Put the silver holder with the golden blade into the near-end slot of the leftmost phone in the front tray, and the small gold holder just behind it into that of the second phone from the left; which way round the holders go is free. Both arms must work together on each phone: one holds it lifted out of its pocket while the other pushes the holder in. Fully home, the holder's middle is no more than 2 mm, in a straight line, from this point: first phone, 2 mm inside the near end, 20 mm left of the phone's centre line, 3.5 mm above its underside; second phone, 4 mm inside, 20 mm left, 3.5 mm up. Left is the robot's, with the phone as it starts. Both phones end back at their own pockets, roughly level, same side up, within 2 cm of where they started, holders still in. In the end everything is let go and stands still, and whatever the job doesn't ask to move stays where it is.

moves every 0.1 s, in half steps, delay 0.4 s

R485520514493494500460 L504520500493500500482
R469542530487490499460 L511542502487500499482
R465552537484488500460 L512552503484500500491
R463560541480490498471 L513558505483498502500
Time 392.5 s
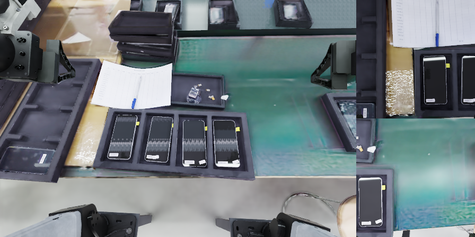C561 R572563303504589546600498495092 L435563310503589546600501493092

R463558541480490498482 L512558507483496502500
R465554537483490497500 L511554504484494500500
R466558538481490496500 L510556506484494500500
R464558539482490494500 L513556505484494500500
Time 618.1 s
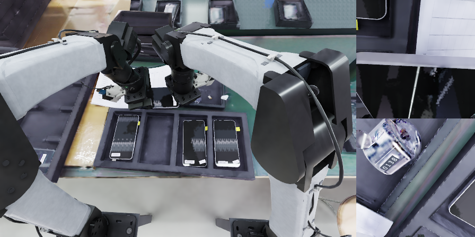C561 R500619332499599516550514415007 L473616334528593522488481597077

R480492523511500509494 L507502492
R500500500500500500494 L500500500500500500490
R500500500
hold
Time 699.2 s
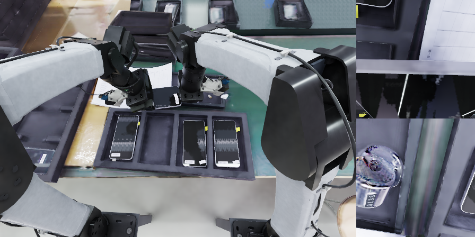C561 R508622336496599515506516401007 L474618332535591522482484597076

R480494491499496506494 L500494507
R483494493499496506494 L501496505
R488494493 L501498505
R491494495 L501498503
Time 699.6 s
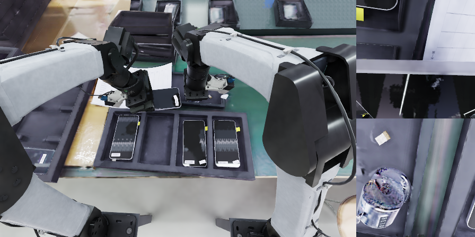C561 R509622336498599516506516402007 L474617333535591522483483597076

R495494497
R497494498
R498494499
R500494500
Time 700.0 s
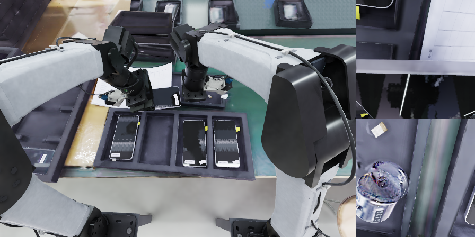C561 R507622336496599515507516401007 L475617333535591523482482597076

R500494500
R500494500
R500494500
R502494501
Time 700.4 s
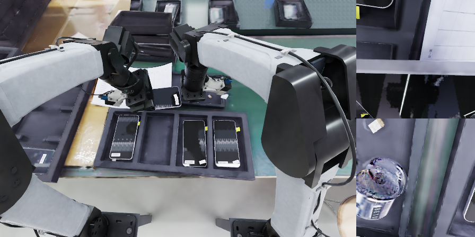C561 R507622335495599515507515401007 L475617333535591523482482597076

R502496501
hold
hold
hold
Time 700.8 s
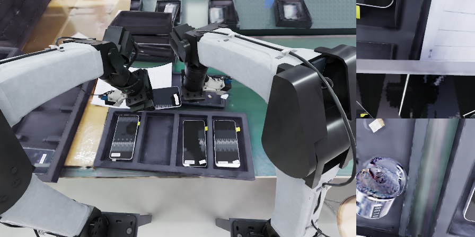C561 R507621335495599515507516401007 L475617333535591523482483597076

R500478500501494498494
R498456499502486497494
R494444503507478495494
R489442507512470495494
R490452506513464494494
R494462506514460492494
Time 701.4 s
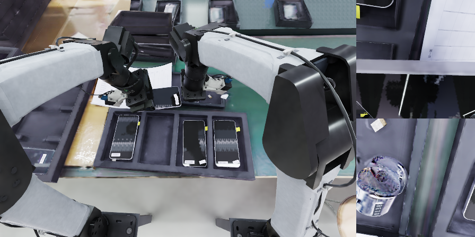C561 R507620335496599514509514401007 L475617333535591523482483597076

R497468505513458489494
R498468503513456489494
R498468503513454489494
R498468503515454490494
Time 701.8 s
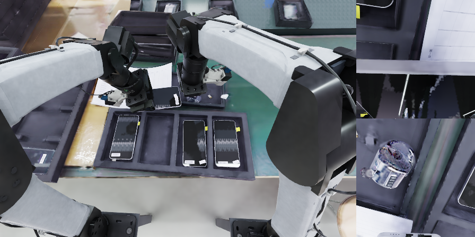C561 R504612335493598519525520405007 L475617333535591523482483597076

R500478504512468491494
R500488504508480493494
R502500504504490493494
R505504503501496494494
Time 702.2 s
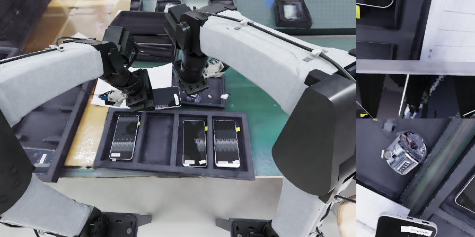C561 R503607334491597522546524414007 L475617333535591523482483597076

R505504503
R505504503
R505504503
R503504502
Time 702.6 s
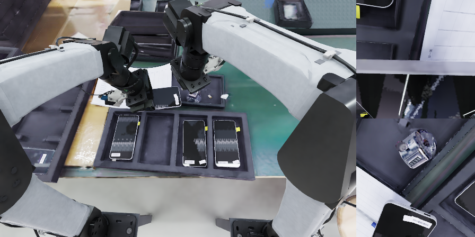C561 R503605334490596525553526419007 L475617333535591523482483597076

R503504502
R502504501
R500504500
R499504502
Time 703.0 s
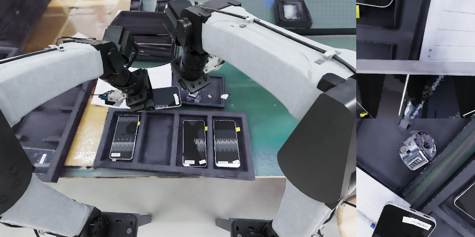C561 R503605334491596525554526420007 L475617333535591523482482597076

R499504502
hold
R499504502
R499504502
R499504502
R500506500
R500506500
R500506500
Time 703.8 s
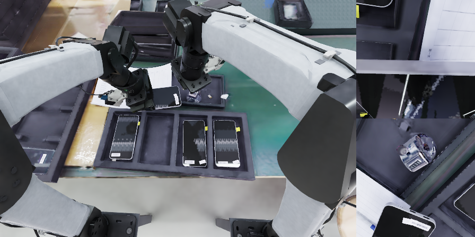C561 R503605335492596526554526420007 L475617333535591523482482597076

R500506500
hold
hold
hold
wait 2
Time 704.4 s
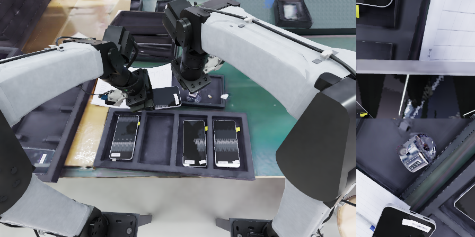C561 R503606335492596525554525420007 L475617333535591523482482597076

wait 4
R519510518497498501494
R541520537494494499494
R545524542494492499494
R557526549492488498494
R555522548489484498494
R547516546489482498494
R549520547487480499494
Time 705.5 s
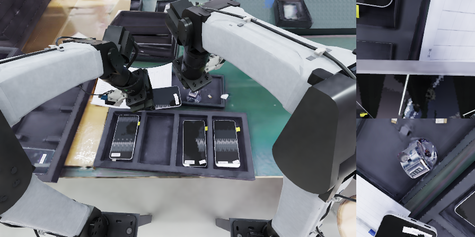C561 R507609339493597523555523420007 L475617333535591523482482597076

R552520551487478499494
R543518546490482501494
R540522542491486499494
R534520533491490499494
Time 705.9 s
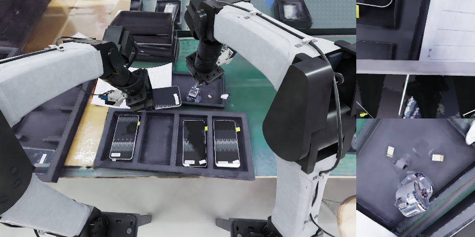C561 R517613346496599516560515422007 L475617333535591523482482597076

R529518530493492500494
R525522524495502501494
R521522519496510502494
R516520512496514502494
